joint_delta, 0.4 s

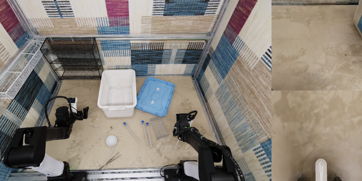R joints -1 71 23 -17 17 33, 239 -356 15, 38 -29 -88, -60 -80 0, 35. L joints 4 89 25 39 11 2, 394 298 88, 89 -14 -43, -13 -99 6, 94. Camera -122 -53 886, 63 -2 -77, -3 -100 0

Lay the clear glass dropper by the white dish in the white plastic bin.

R493521496539502491499
